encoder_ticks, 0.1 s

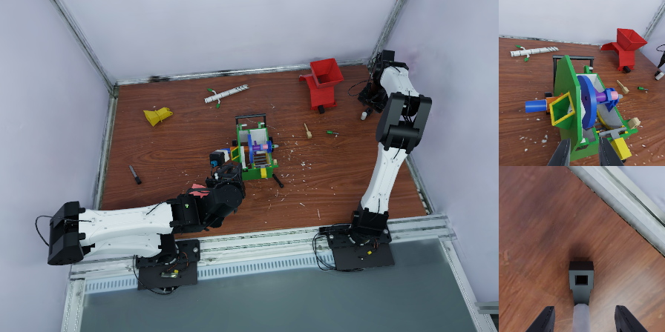R joints -17 128 108 -56 9 31, 464 -468 59, 18 -21 -96, -76 -65 0, 45. L joints -80 56 34 -10 -55 -41, 179 68 206, 89 -34 -31, -28 -93 23, 21. Camera -199 45 936, 46 -2 -89, -9 -100 -2
1859,3510,3276,1415,2147,2404,45,1137,2688,2431,1937,1426,1580,21

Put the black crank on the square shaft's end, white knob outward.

1859,3514,3266,1430,2146,2403,46,1137,2688,2431,1937,1426,1580,21
